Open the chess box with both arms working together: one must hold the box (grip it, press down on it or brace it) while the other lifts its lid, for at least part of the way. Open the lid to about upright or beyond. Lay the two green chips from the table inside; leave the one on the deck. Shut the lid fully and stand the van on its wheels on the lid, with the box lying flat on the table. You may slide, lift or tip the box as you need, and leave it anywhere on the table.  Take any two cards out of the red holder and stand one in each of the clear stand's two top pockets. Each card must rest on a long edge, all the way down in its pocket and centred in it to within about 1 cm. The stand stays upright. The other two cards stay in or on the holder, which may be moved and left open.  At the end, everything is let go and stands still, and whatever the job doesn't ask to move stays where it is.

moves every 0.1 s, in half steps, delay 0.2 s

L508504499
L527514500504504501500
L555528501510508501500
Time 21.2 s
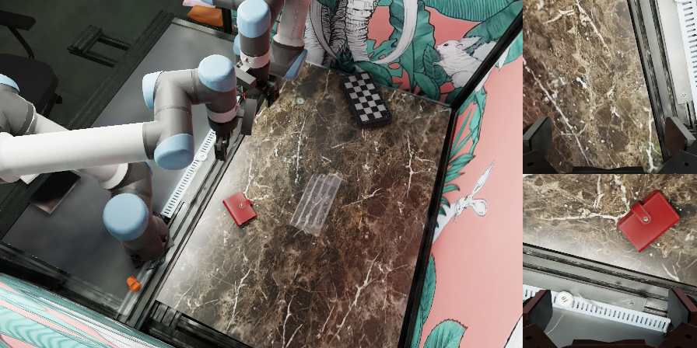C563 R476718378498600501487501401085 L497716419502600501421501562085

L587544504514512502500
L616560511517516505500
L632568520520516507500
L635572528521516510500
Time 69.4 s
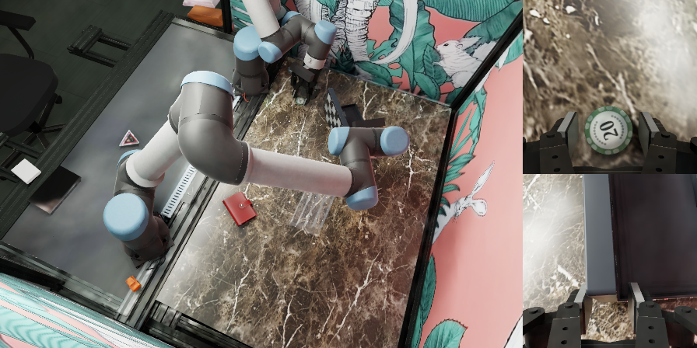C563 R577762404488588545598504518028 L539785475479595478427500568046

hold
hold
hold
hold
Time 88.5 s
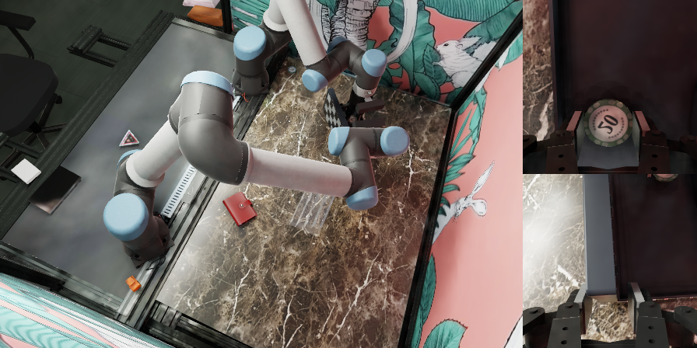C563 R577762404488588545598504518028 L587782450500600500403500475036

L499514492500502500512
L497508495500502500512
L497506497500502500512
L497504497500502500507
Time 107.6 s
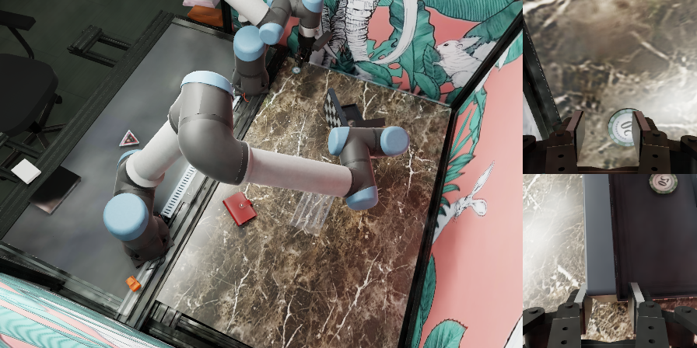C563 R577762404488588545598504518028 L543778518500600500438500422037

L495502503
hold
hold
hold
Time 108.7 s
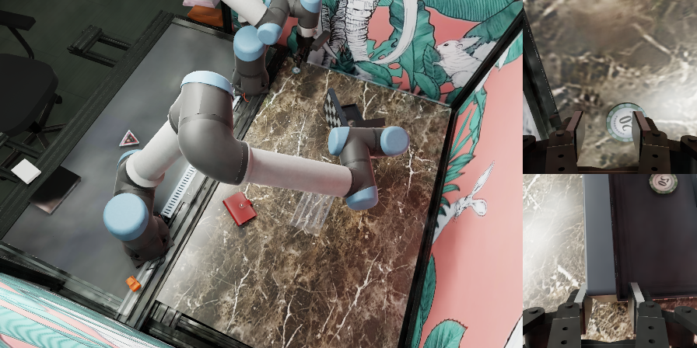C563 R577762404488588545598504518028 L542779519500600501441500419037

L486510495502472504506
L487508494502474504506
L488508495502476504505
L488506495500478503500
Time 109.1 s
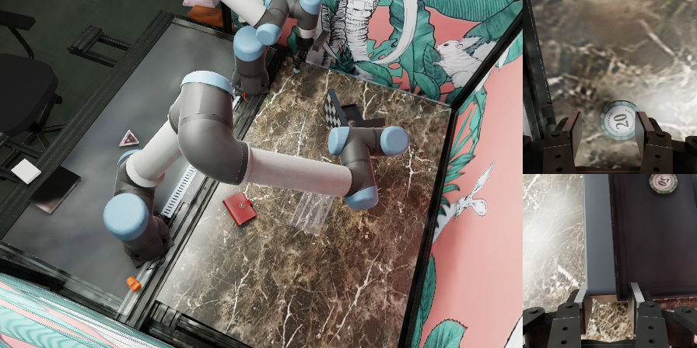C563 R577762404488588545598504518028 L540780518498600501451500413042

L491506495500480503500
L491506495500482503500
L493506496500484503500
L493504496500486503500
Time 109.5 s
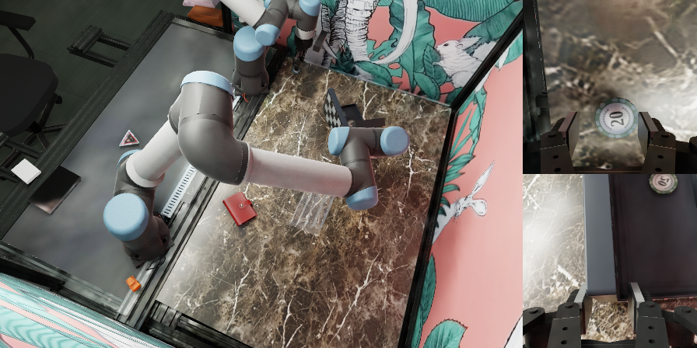C563 R577762404488588545598504518028 L539781518496600501460500408046

L493504496500488503500
L493504496500488503500
L494504495502488501500
L494504495502488501500
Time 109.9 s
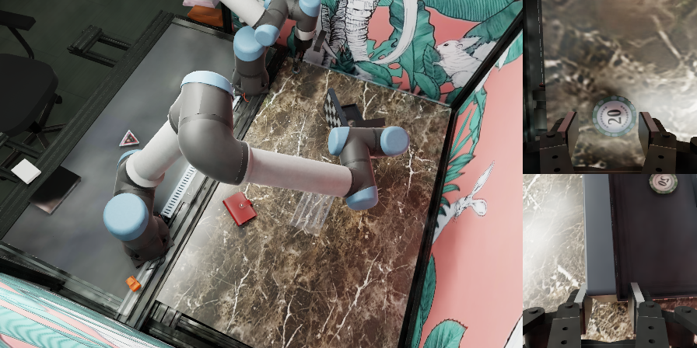C563 R577762404488588545598504518028 L538782518495600502466500406046

L494504495502488501500
L493504496500488503500
L493504496500486503500
L493504496500486503500
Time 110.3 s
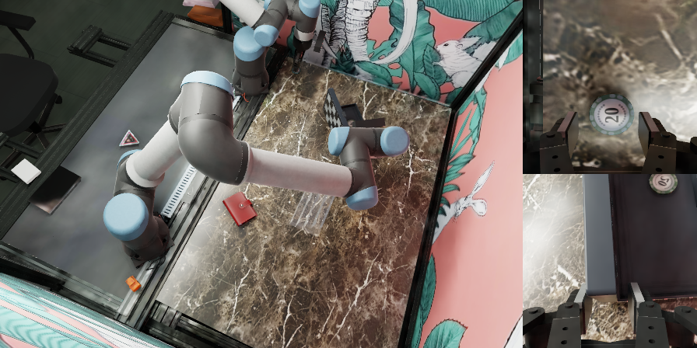C563 R577762404488588545598504518028 L537782518495600502471500404046

L494504498499488502500
L495504496500492500500
L497502497
hold
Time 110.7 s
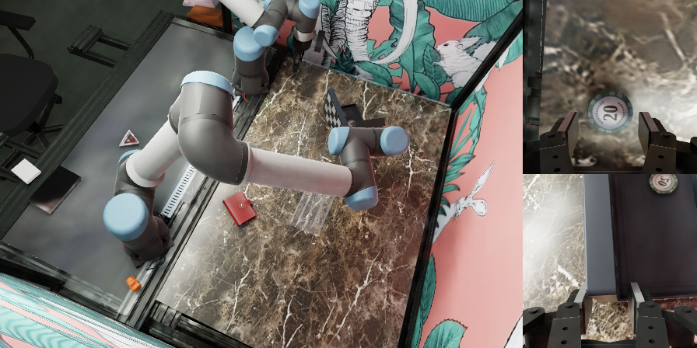C563 R577762404488588545598504518028 L536782517494600502477500403046

hold
hold
hold
hold
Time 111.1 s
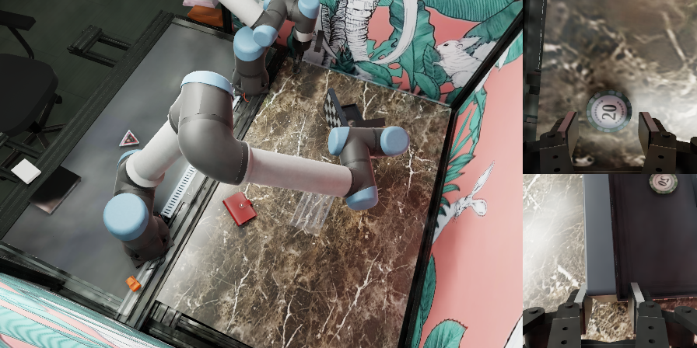C563 R577762404488588545598504518028 L536783517494600502479500402046

hold
L500504500
L500506500
L500508500
L500508500
L500508500
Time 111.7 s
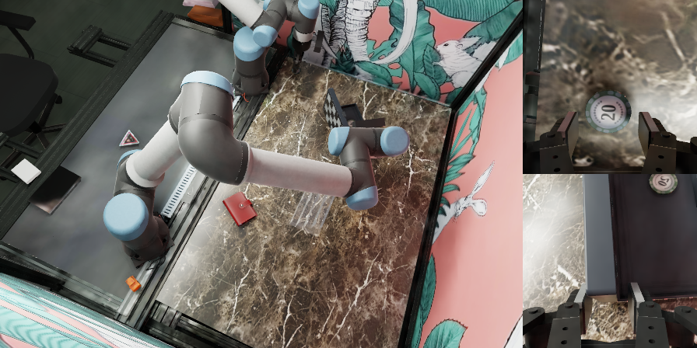C563 R577762404488588545598504518028 L536783517494600502478500402046

L500508500
L500510500
L500508500
L500508500
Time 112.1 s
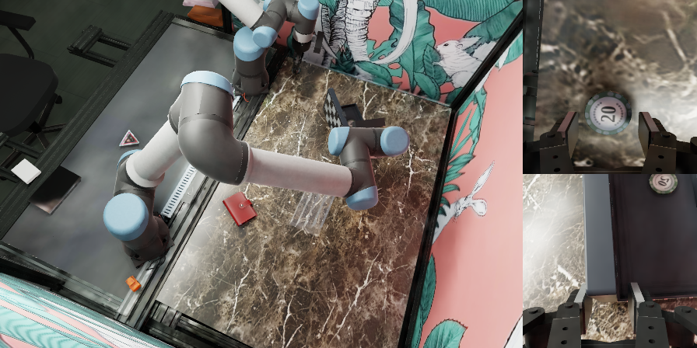C563 R577762404488588545598504518028 L536784517494600502478500402046

L500508500
L500508500
L500508500
L500508500
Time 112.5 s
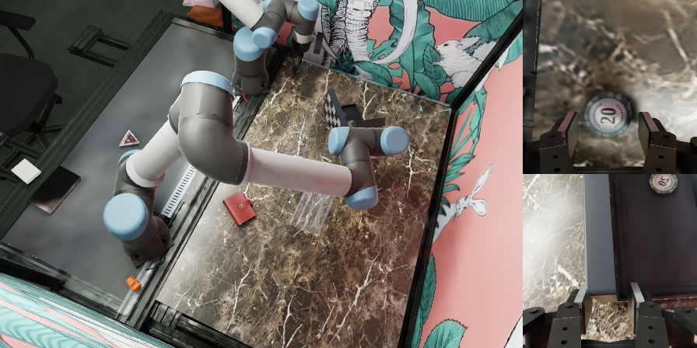C563 R577762404488588545598504518028 L536785517494600502478500402046

L500508500
L500506500
L500504500
hold
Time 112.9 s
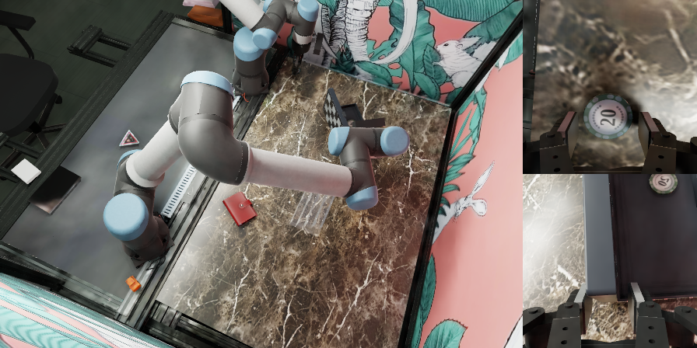C563 R577762404488588545598504518028 L536786517494600502478500402046

hold
hold
L500502500
hold
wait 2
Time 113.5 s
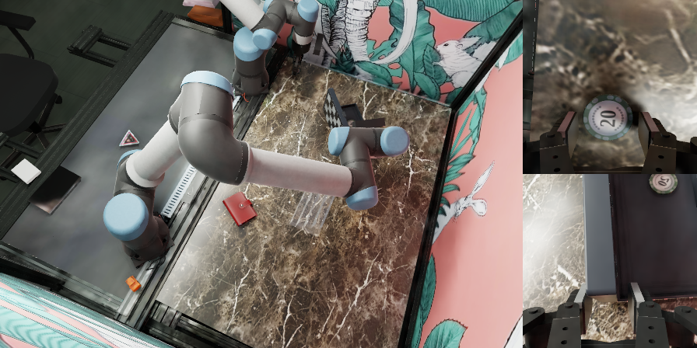C563 R577762404488588545598504518028 L536786517494600502478500402046

hold
hold
L500500500500500500491
L500500500500500500491
L500500500500500500491
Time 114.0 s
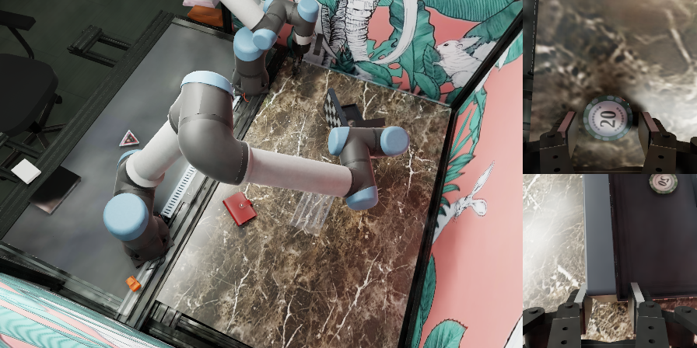C563 R577762404488588545598504518028 L536786517494600502478500402046

hold
hold
hold
L500500500
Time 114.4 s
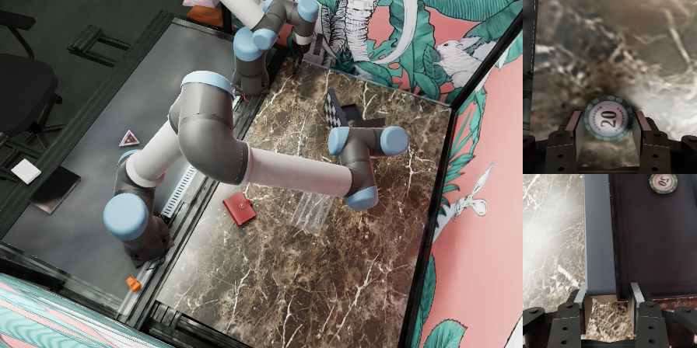C563 R577762404488588545598504518028 L536786517494600502478500402037

hold
hold
hold
hold
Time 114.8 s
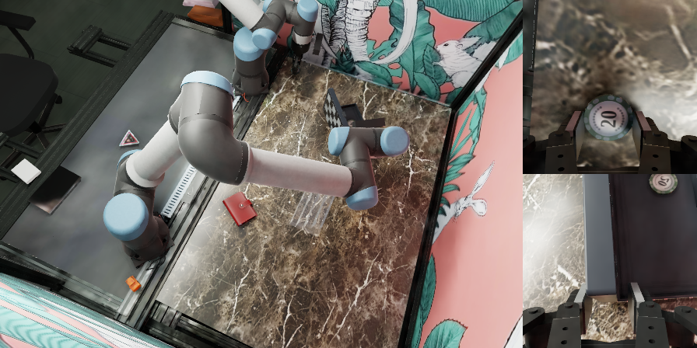C563 R577762404488588545598504518028 L535786517494600502478500402037

hold
hold
hold
L500498500500500500488
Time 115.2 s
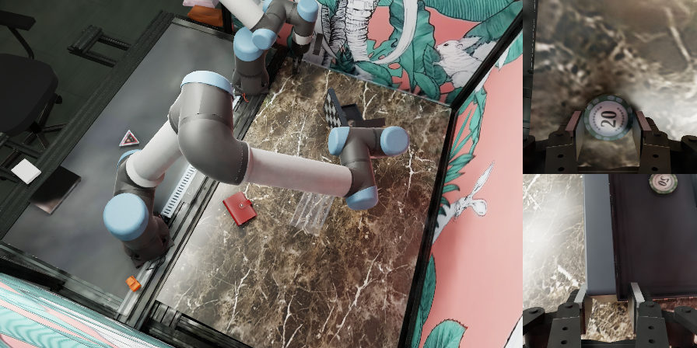C563 R577762404488588545598504518028 L536786517494600501478500402037

L500496500500500500488
L500496500500500500488
L500496500
L501496498500500500489
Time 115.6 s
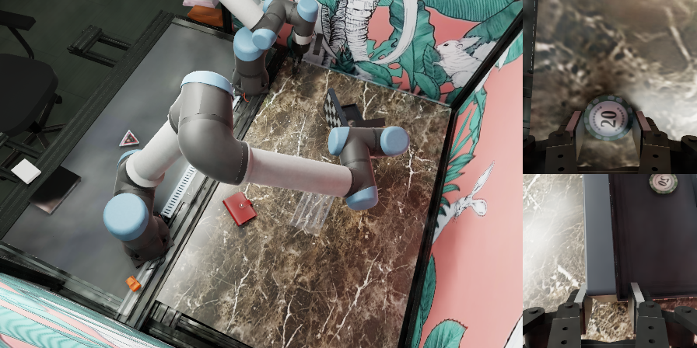C563 R577762404488588545598504518028 L535786517494600502478500402037

L503496500500500500489
L503496500500500500489
L503496500
hold
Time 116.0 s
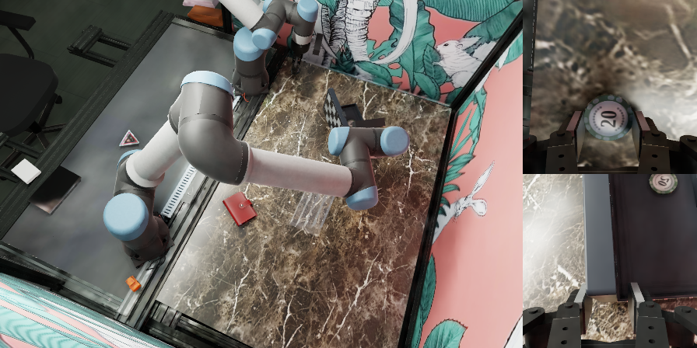C563 R577762404488588545598504518028 L535786517493600502478500402036

hold
hold
hold
hold
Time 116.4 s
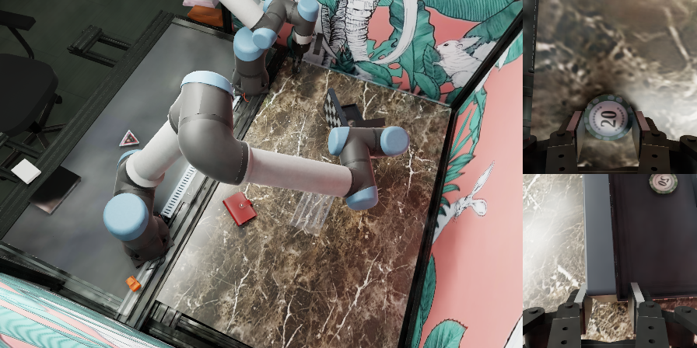C563 R577762404488588545598504518028 L536785517493600502478500402036

L504490498
L508478497
L511468494
L514462493
L515458492
L516456490
L516454490
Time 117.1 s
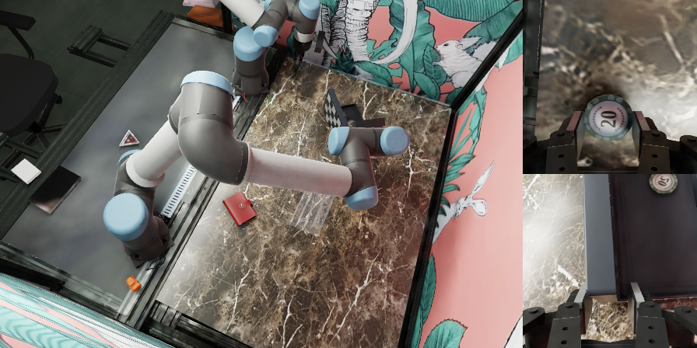C563 R577762404488588545598504518028 L537782517493600502478500402036

L514460491
L509472492
L505482494
L504490495
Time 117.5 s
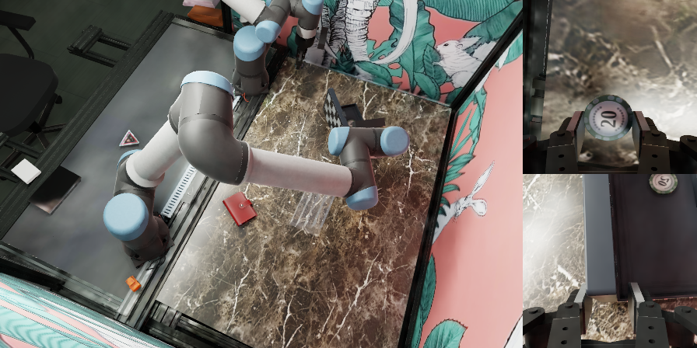C563 R577762404488588545598504518028 L539777516493600502478500402036

L503496497
L503498497
hold
hold
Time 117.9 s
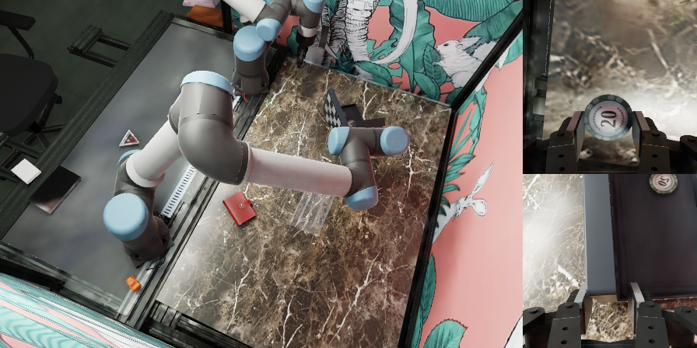C563 R577762404488588545598504518028 L539775515494600502478500402036

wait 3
L507496495500506500490
L531486480500518500490
L564474455498540499490
L605462422498564499490
L643458386498586499490
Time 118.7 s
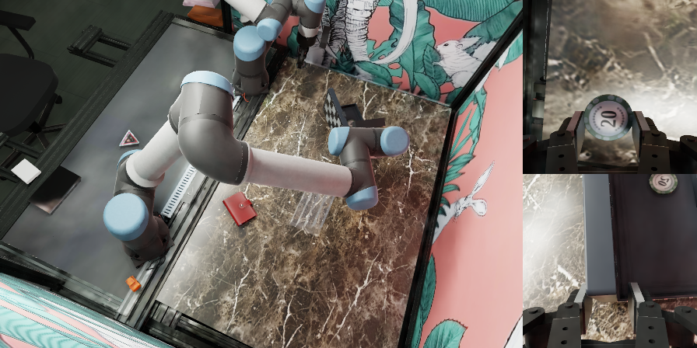C563 R577762404488588545598504518028 L541775514494600502476500403036

L671462350500604500490
L688476316500616500490
L647488347500592500490
L645504329500596500490
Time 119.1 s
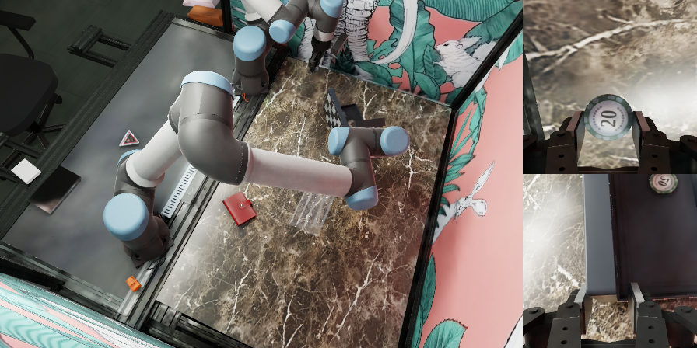C563 R577762404488588545598504518028 L556770502495600503446500416036

L634520320500594500490
L628532312501594498490
L611540321501586498490
L584538356501568498490
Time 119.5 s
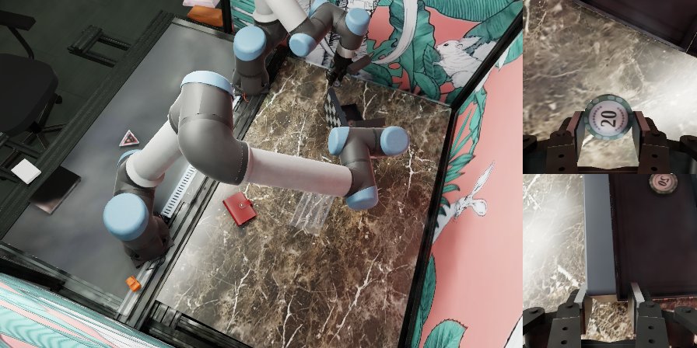C563 R577762404488588545598504518028 L574769482496600505417500444036

L554528401500546500490
L530518441500528500490
L515510471500514500490
L506504487500508500490
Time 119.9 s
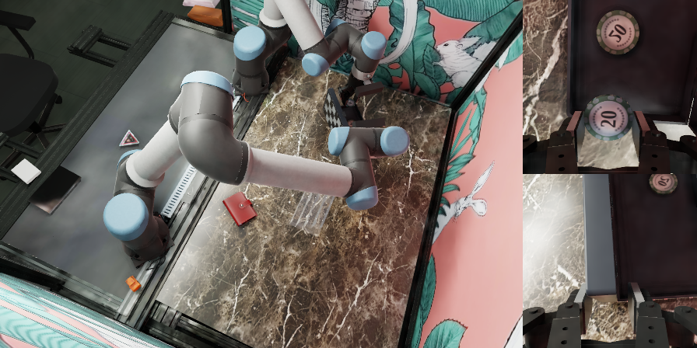C563 R577762404488588545598504518028 L585773463498600506404500472036

L504502495
hold
hold
hold
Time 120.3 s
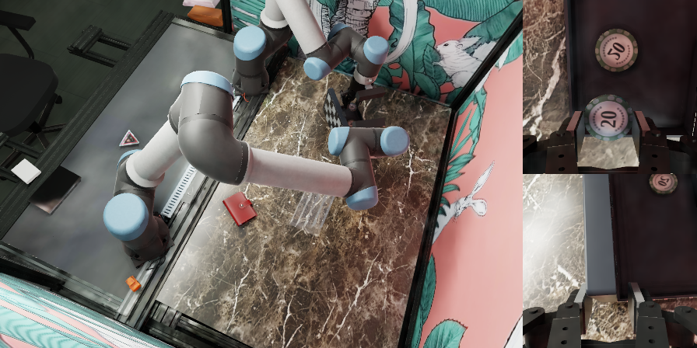C563 R577762404488588545598504518028 L587774461498600506403500476036

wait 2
L496512502
L493522499
L489534498
L486542498
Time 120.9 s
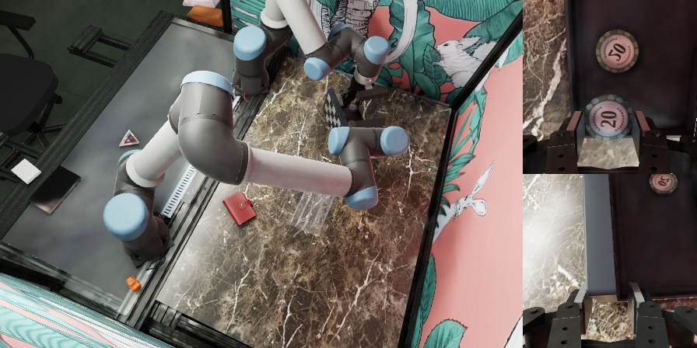C563 R577762404488588545598504518028 L587775461499600506403500477036

L483544498
L482544500
L486536501
L487534502
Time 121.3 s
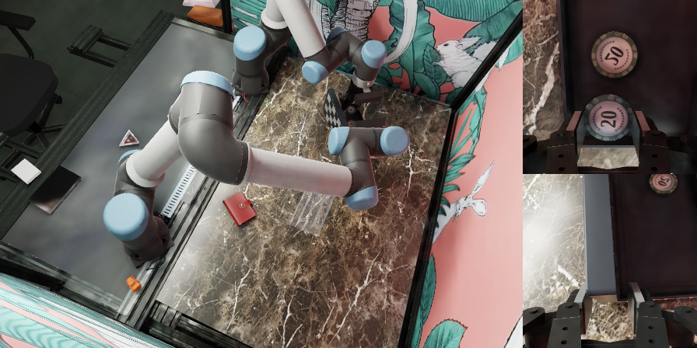C563 R577762404488588545598504518028 L586779460499600506403500477036

L490532502
L493526502
L493518502502498501514
L495512503502498501512
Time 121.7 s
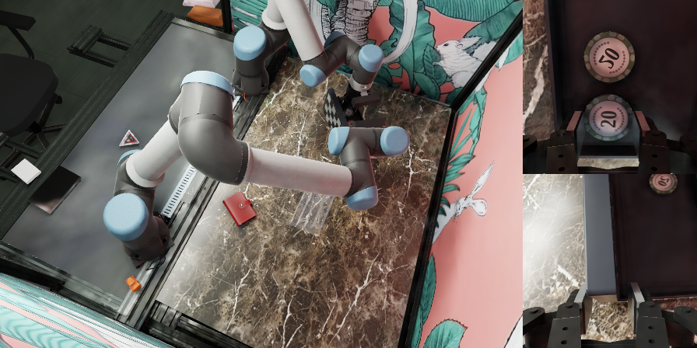C563 R577762404488588545598504518028 L585782460499600506403500477036

L495508503502498501512
L495506503502500501512
L495506503502500501507
L496504502
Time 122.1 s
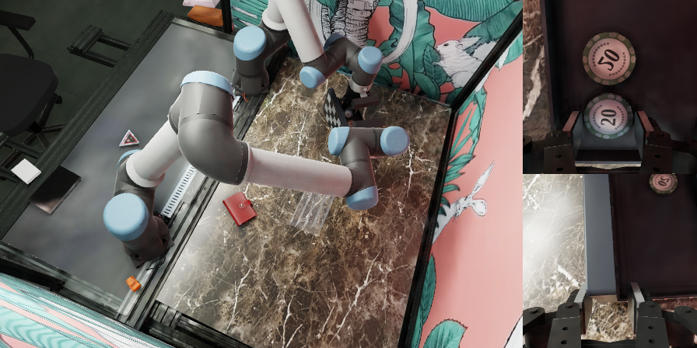C563 R577762404488588545598504518028 L585784460499600506403500476044

L496502502
hold
hold
hold
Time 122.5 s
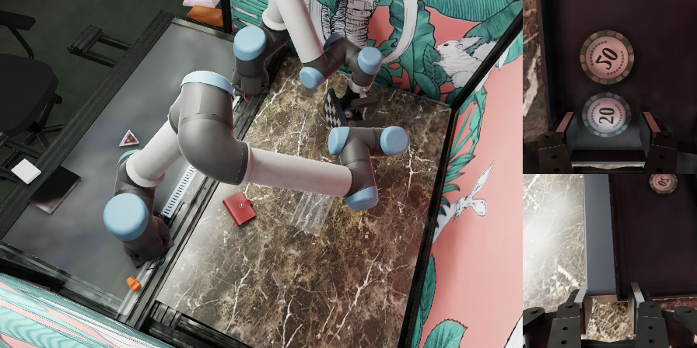C563 R577762404488588545598504518028 L584784460498600507403500476048

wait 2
L501488498
L501474498
L501464498
L503454497
L503448497
L505454497
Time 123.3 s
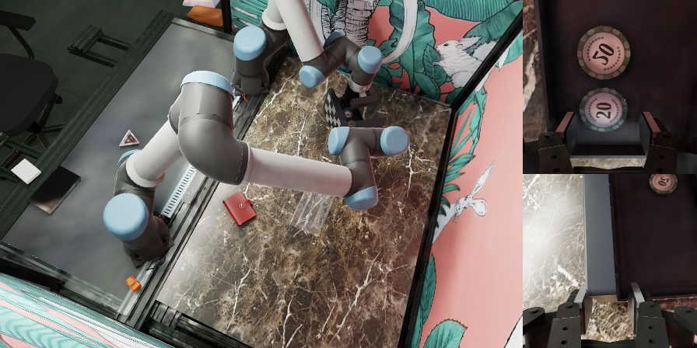C563 R577762404488588545598504518028 L584783461498600507403500476048

L505464497
L505476497
L505484497
L505490497
